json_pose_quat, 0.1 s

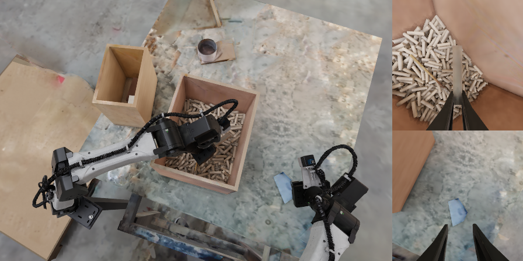R 440 -343 142, 40 23 -89, 62 -78 7, 43. L 392 -40 166, 30 -35 -89, -44 -88 20, 13. Camera 219 -90 942, 25 14 -96, 50 -87 0
{"right": {"position": [0.440, -0.343, 0.142], "rotation": [0.043, -0.915, -0.326, -0.232], "gripper": 0.043}, "left": {"position": [0.392, -0.040, 0.166], "rotation": [0.143, 0.950, -0.202, 0.188], "gripper": 0.013}}

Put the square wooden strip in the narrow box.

{"right": {"position": [0.432, -0.345, 0.239], "rotation": [-0.073, -0.939, -0.234, -0.241], "gripper": 0.021}, "left": {"position": [0.390, 0.006, 0.256], "rotation": [0.190, 0.940, -0.158, 0.234], "gripper": 0.000}}
